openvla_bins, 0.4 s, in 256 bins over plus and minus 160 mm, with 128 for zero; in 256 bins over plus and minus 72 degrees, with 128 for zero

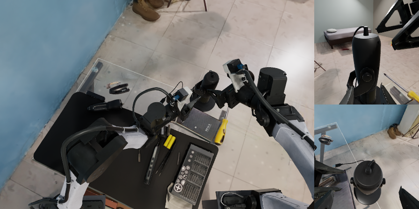R 215 -70 756, -52 -40 75, 79 -56 25, 92. L 134 -34 812, 80 -54 24, 59 74 -31, 34. Camera 862, -1 -41 -91

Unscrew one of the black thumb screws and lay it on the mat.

118 120 144 128 128 128 255 127 128 128 186 89 145 94
